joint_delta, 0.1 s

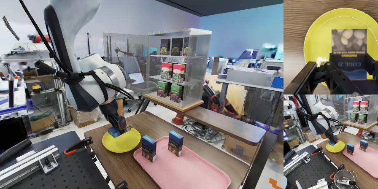R joints -3 25 8 -136 -94 177 -89, 477 131 77, 31 4 -95, 10 -99 0, 52. Camera 230 -364 427, 58 75 -32, 79 -61 0

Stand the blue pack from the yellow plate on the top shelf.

R511492510512495477597501
